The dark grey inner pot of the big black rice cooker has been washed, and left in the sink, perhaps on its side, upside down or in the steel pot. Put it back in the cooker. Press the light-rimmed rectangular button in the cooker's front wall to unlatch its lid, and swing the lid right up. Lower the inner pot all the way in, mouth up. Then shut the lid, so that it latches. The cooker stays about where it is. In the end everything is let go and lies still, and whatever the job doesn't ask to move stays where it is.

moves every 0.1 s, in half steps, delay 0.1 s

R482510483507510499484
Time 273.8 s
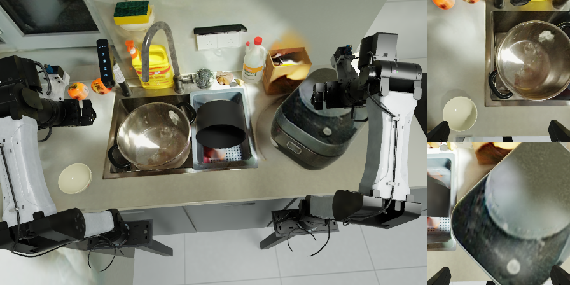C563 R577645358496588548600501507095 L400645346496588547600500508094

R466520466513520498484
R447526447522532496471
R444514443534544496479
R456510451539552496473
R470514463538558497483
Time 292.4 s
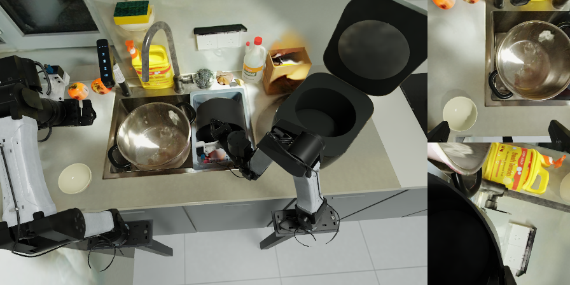C563 R493697376451514586474404501006 L400645346496588547600500508094

R532424524465512536495
R537404529457516547495
R537388540458526548495
R539374550460534549495
R541364554465542545495
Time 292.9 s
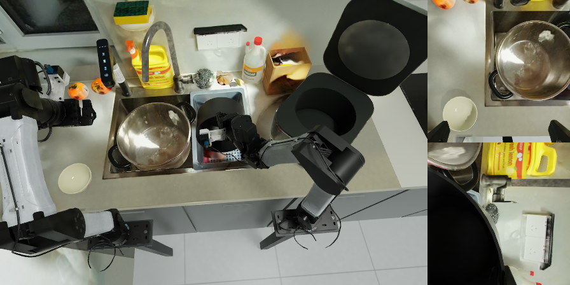C563 R499686380455533583494406534006 L400645346496588547600500508094

R542360552468546542495
R547352548472552539495
R550340543477554540495
R563328538481558540495
R577318534485564542495
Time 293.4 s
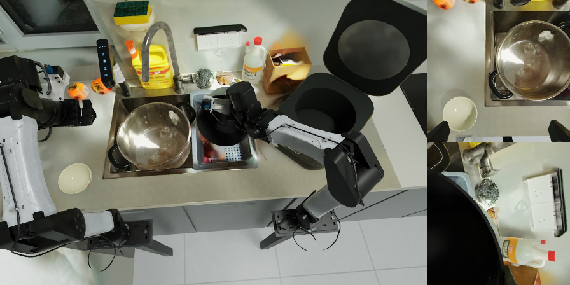C563 R508669388474551582520420556006 L400645346496588547600500508094

R600318529487570541495
R618324522487576541495
R637352512488578539495
R649384505486582538495
R659424492485582537495
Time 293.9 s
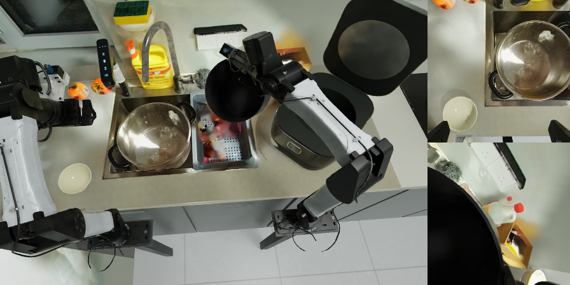C563 R531639393499559581559435547006 L400645346496588547600500508094

R661444484485582537495
R661460475490580540495
R657464470495580543495
R649476464501578546495
R641484462504576548495
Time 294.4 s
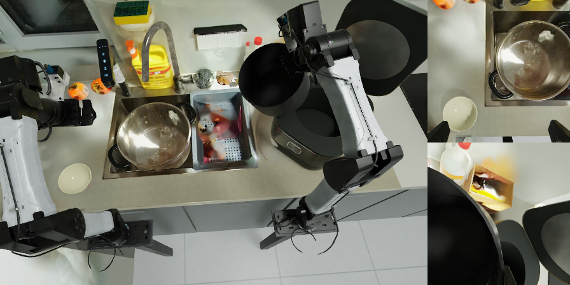C563 R566634386527573563587454516006 L400645346496588547600500508094

R629498458507574547495
R621504451511574547495
R613510445516572547495
R607520439518572546495
R590526437518566543495
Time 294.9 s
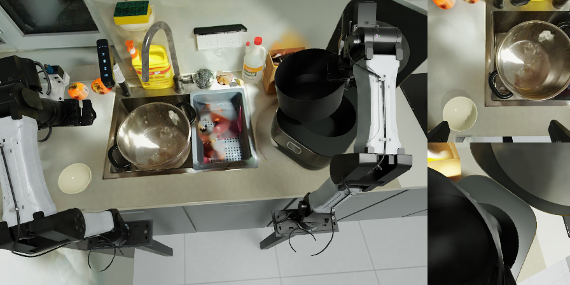C563 R596642373535584540592476470006 L400645346496588547600500508094

R573528444520558538495
R548522462521544532495
R530516478523534526495
R516500500527524517495
R510492512527516512495
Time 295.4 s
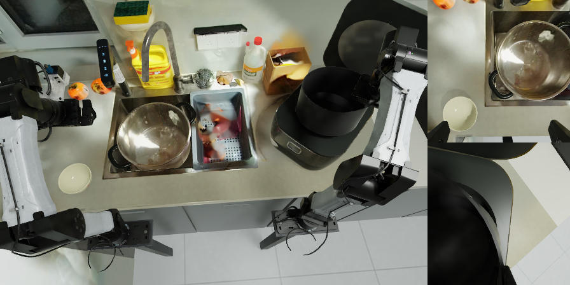C563 R610652358531592525580489440006 L400645346496588547600500508094

R504480522528510506495
R500472530526504502495
R498470533525502500495
R496470532525500500495
R497470530525500500495
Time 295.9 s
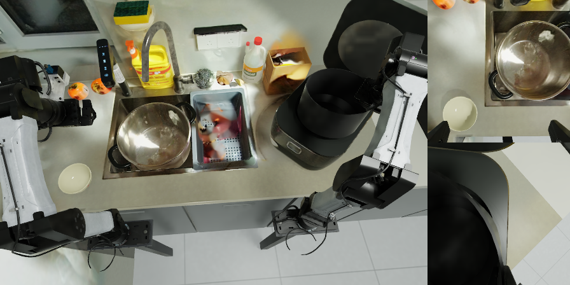C563 R611654357530592525577492437006 L400645346496588547600500508094

R497470530523500499495
R498472529522500498495
R499478522517500498495
R500484516512500499495
R502490510507500499495
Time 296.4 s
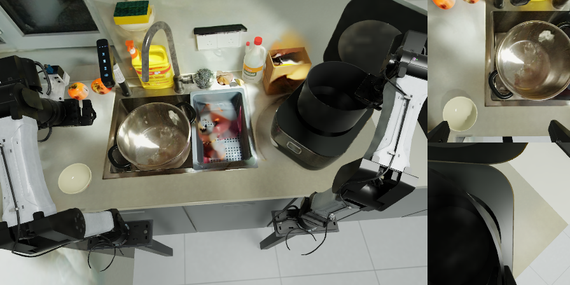C563 R610651360530589533577498436006 L400645346496588547600500508094

R499494506
R501494503
R502496501
R502496501
R500496500
R500496500
R502496501
R502496501
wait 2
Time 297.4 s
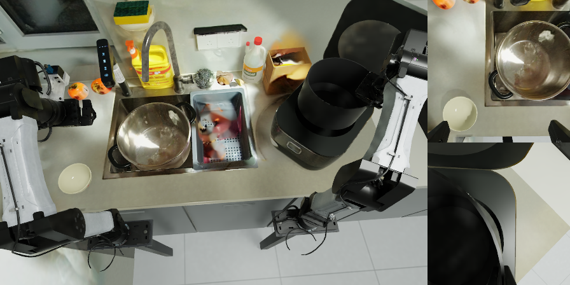C563 R610650361530589535577499436006 L400645346496588547600500508094

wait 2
R502514501
R504528500
R504550500
R503570499
R503586499
R504592502
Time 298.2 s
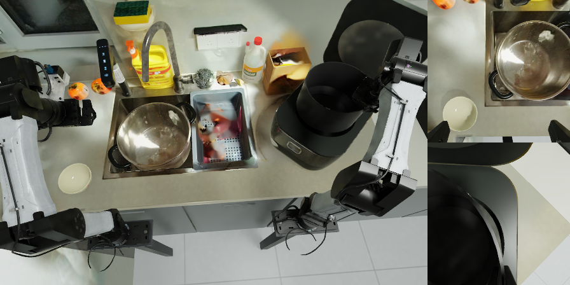C563 R610658360530589534577499436006 L400645346496588547600500508094

R504590505
R502600508
R502612505488496501495
R496620503482494504494
R488618498478492507494
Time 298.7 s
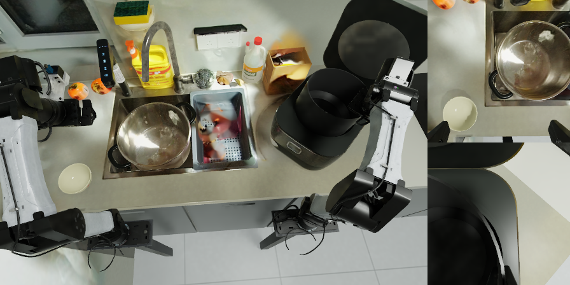C563 R613666362535584542574503433007 L400645346496588547600500508094

R484610492476492507494
R483580489481492506494
R485566490486494506494
R486562488486494506494
R486558488486494506494
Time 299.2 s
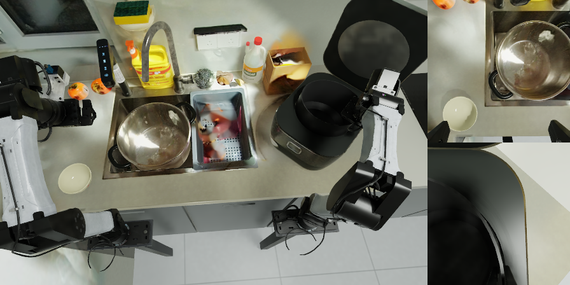C563 R613676362534586539575501434007 L400645346496588547600500508094

R486552488486494506494
R486548488486494506494
R486546488486494506494
R486546488486494506494
R486544488486494506494
R486544488486494506494
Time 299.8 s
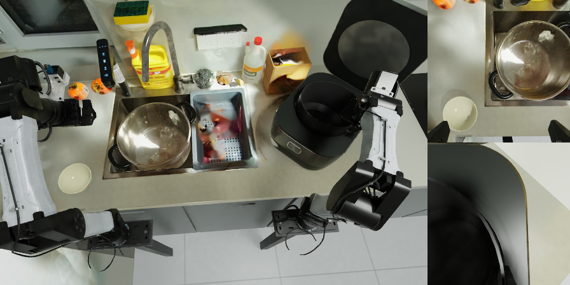C563 R613678362534586539575501434007 L400645346496588547600500508094

R486542488486496506494
R486536488487496507494
R490530490488496505494
R491520491491498504494
R493512492494498503495
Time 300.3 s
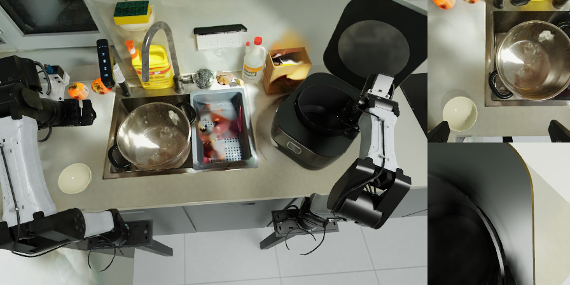C563 R612682361532588536576499435006 L400645346496588547600500508094

R495506493
R497502494
R497500494
R497500494
R497500494
R497500494
R497500494
R497500494
R497500494
R497500494
R497500494
R497500494497500501514
R497500494497500501514
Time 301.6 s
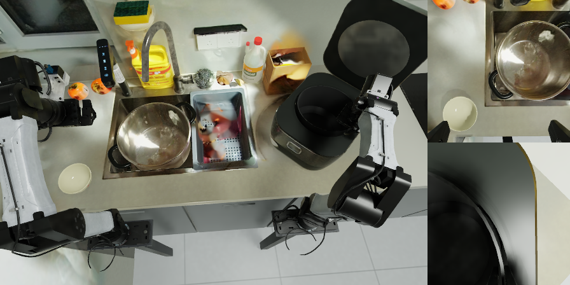C563 R611683361531588536576499436008 L400645346496588547600500508094

R498500495497500501511
R512496499500504496500
R515496501501504494500
R514496503501504494500
R514468503501504494507
R514440503501504494507
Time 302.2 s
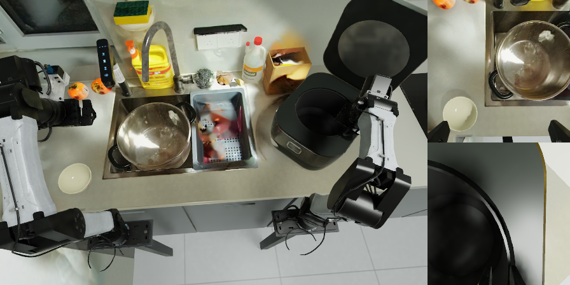C563 R609683360527590536578502437021 L400645346496588547600500508094

R526398502517496493521
R537376504533488493517
R543384500548478494522
R541392504560470494514
R539398516567462493521
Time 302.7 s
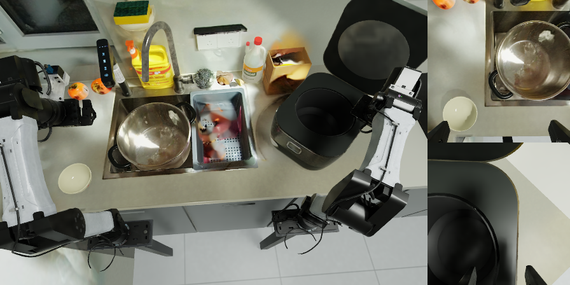C563 R616664358528581552580511441055 L400645346496588547600500508094

R539400530571456490514
R538404539572452489519
R539402541575448483512
R543396546574444476515
R550394547571444470509
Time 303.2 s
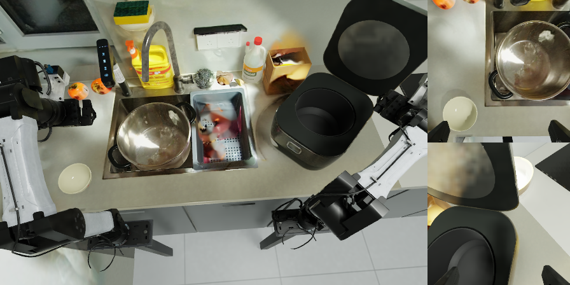C563 R627647360518551584589528465083 L400645346496588547600500508094

R556396553566442461509
R560388553564444453505
R565378553561446442505
R567374549558448434500
R540390565551454439500
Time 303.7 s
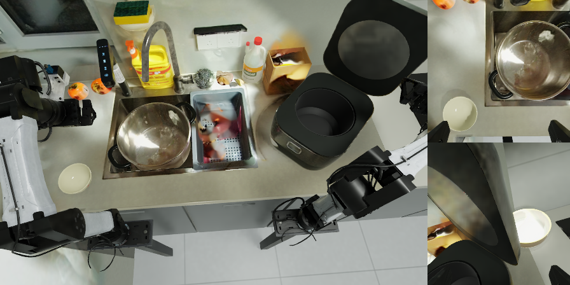C563 R641634370498518598599517499094 L400645346496588547600500508094

R512410579543460446500
R478436584530470461500
R456452587520478475500
R456466574513486484500
R471476564509494491500
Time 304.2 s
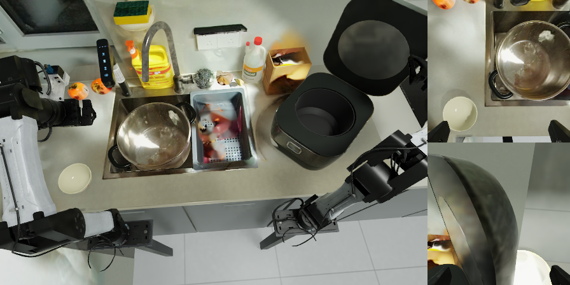C563 R637624385479503598598494521094 L400645346496588547600500508094

R491486550505500496500
R502492542
R510494528
R513498518
R514500512
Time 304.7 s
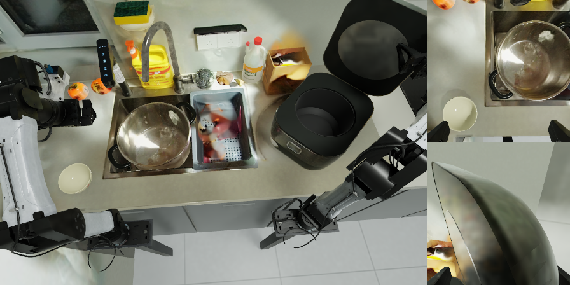C563 R634622391478503598597492522094 L400645346496588547600500508094

R515500510
R513500509
R513500509
R511500508
R506498506
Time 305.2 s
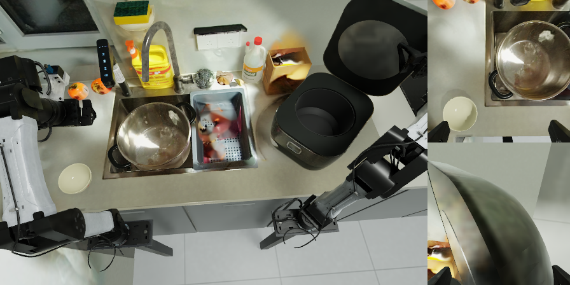C563 R635623392479503598598493521094 L400645346496588547600500508094

R501494503
R499492502
R497494501
hold
hold
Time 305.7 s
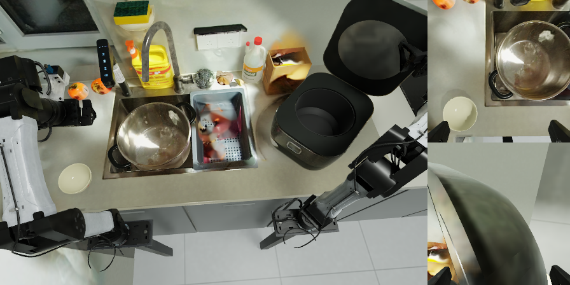C563 R635622392480502598598492521094 L400645346496588547600500508094

hold
hold
R486504484503498490500
R470506468504498480500
R442516439508500459500
R419514414513502441500
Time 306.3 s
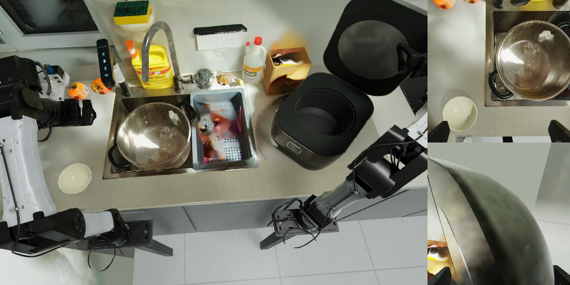C563 R633626390479503598597488521094 L400645346496588547600500508094

R404514394518504419500
R398518386520504407500
R404538387519508401500
R412560389517512400500
R423584398513516403500
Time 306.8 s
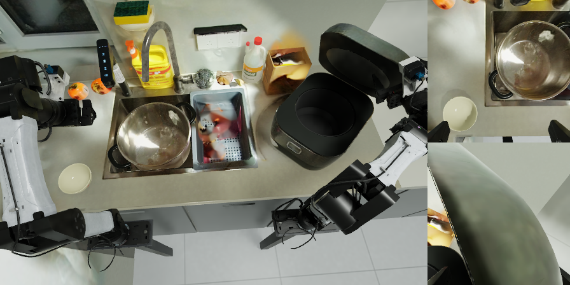C563 R612631369484502599580441514094 L400645346496588547600500508094

R433592405512520405500
R450594416509520412500
R463592426506522417500
R479586434502522424500
R486586441500520432500
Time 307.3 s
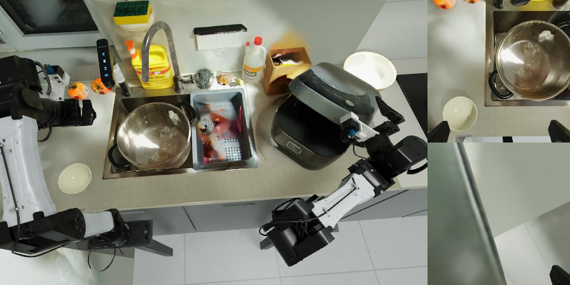C563 R599652352494503600544410506095 L400645346496588547600500508094

R510572435493528453500
R531560426490534472500
R546534423487538495500
R550522423485538515495
R525492450482526529476
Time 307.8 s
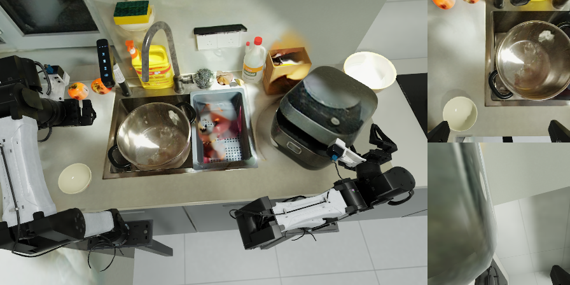C563 R606663337519510598533406503094 L400645346496588547600500508094

R502458471483514532478
R465452502478502550460
R450472514474500570468
R430504533470498573465
R424528541469500567481
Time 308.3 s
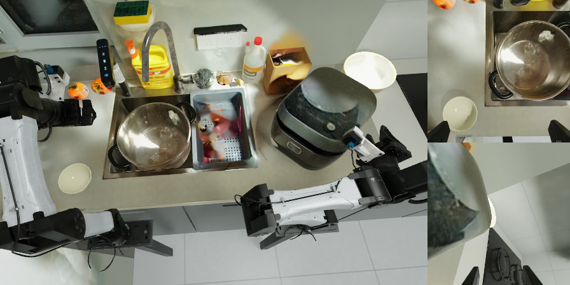C563 R603647337519525595549414513033 L400645346496588547600500508094

R424550545468502560477
R437548541468508551486
R457558534468518542483
R472576531469522538490
R495592518472526531500
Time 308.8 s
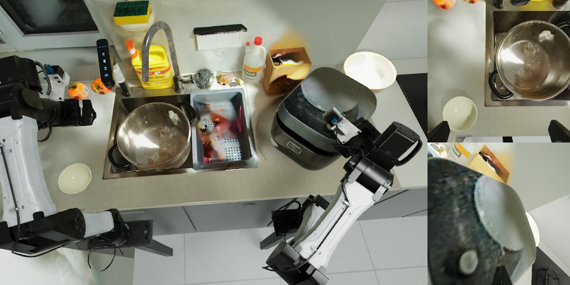C563 R585655348499545589568435534000 L400645346496588547600500508094

R511604508478528524500
R518588500485522515500
R514562499494516508500
R506552494494510506500
R501556489492506507500
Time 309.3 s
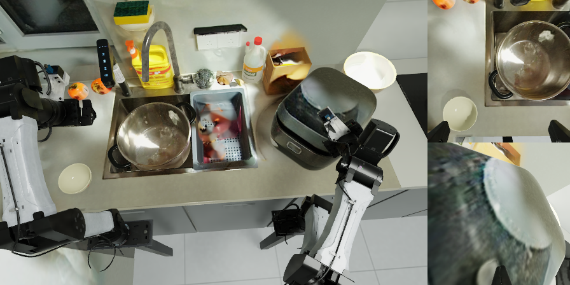C563 R587665351504549587576442529000 L400645346496588547600500508094

R498556487489504508500
R496554486486504509500
R495554484484502509500
R493554483483502511500
R493554483483502511500
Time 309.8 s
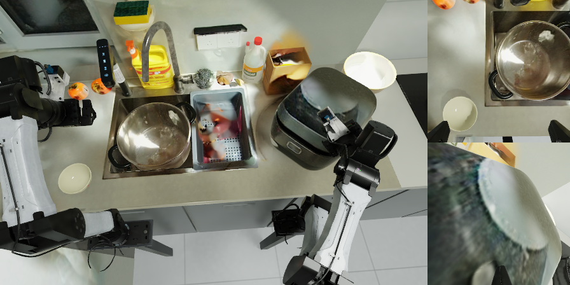C563 R587665352506547588576441527000 L400645346496588547600500508094

R493554483484502509500
R493552483484502509500
R493550483484502509500
R495542484484502509500
R496538486485502508500
R495528488487502507500
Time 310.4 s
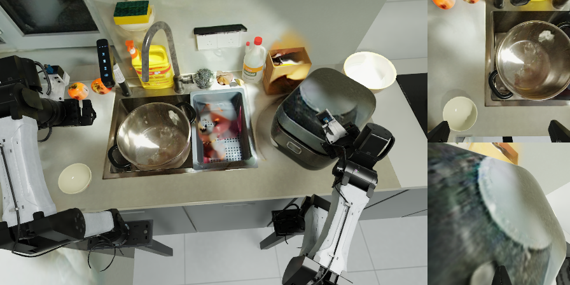C563 R586669351505550586577443529000 L400645346496588547600500508094

R497514494491500504500
R499510493494500503500
R498510495494500503500
R498510495494500503500
R496510495494500503500
R497510494494500503500
R497510494494500503500
R498512495494500503500
R497512494494500503500
R497510494494500503500
R497510494494500503500
R497482494494500503514
R495452493494500503513
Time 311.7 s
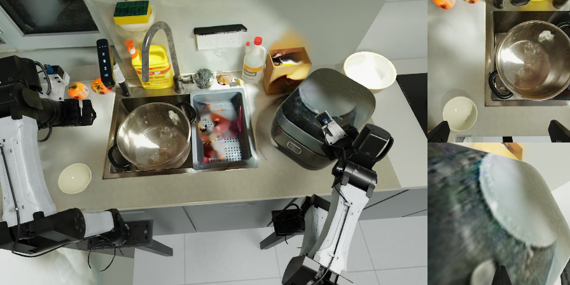C563 R586670350505551586577444529002 L400645346496588547600500508094

R484412483494500503540
R475380475499498502540
R473368479509498496540
R477366488518496492540
R488396501524498490536
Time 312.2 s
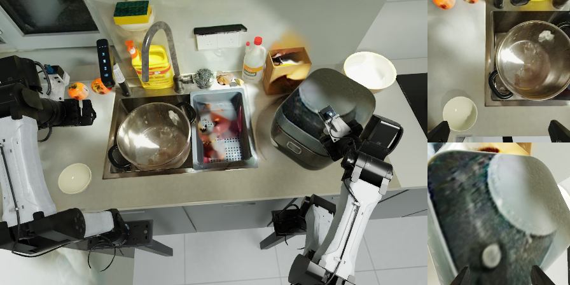C563 R582660343503563578581453535075 L400645346496588547600500508094

R499418511524498490519
R505428521526498489505
R505422525530496487500
R506416531533496486500
R506412531535496485500
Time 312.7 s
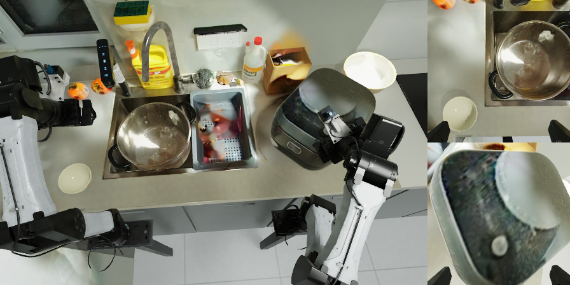C563 R581660341502566575582456536094 L400645346496588547600500508094

R506418531534496487500
R507434529529496488500
R505452525524496490500
R503464520518496492500
R503472515514498494500
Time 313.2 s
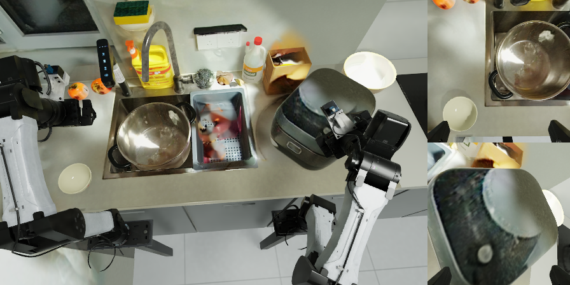C563 R582652343504558581580449532094 L400645346496588547600500508094

R502480510511498497500
R502488505506498497500
R502494501
hold
hold
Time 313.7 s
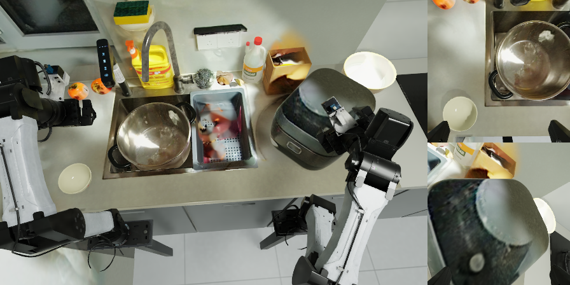C563 R582649345504554584578446531094 L400645346496588547600500508094

hold
hold
hold
hold
hold
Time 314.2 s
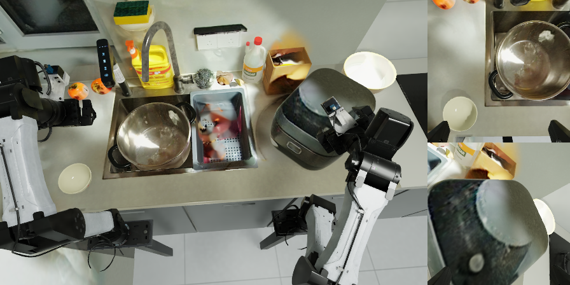C563 R582649345504554584578445531094 L400645346496588547600500508094

hold
hold
hold
hold
hold
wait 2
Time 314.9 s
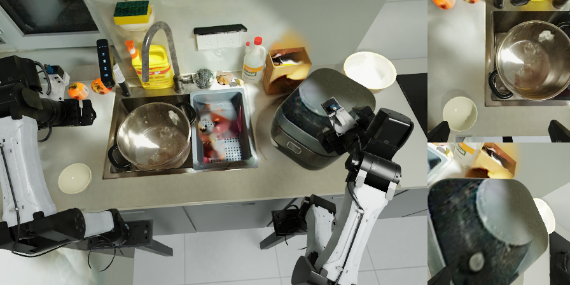C563 R582649345504554584578446532094 L400645346496588547600500508094

done
